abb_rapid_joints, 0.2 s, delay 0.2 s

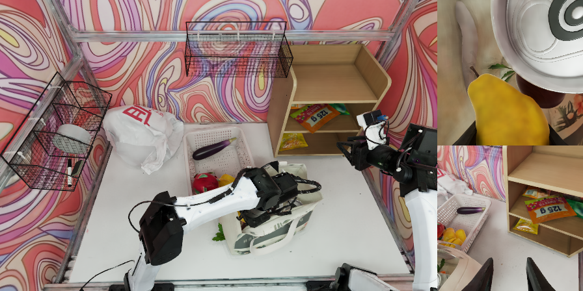R joints -18 63 72 -43 -38 -22, 322 -303 339, 82 38 -43, 42 -91 -1, 34. L joints -66 115 104 -79 -17 -3, 205 -22 139, 26 13 -96, -84 -46 -29, 54. Camera -131 63 872, 65 0 -76, -1 -100 -1
T_ROB_R: MoveAbsJ [-17.7,63.4,72.4,-43.0,-37.6,-22.5], vmax, fine, tool0;
T_ROB_R: g_MoveTo 33.8;
T_ROB_L: MoveAbsJ [-65.7,114.5,104.1,-79.3,-17.2,-3.1], vmax, fine, tool0;
T_ROB_L: g_MoveTo 53.7;

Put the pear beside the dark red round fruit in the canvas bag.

T_ROB_R: g_MoveTo 34.0;
T_ROB_L: MoveAbsJ [-66.3,113.8,102.9,-81.1,-18.3,-3.2], vmax, fine, tool0;
T_ROB_L: g_MoveTo 41.2;
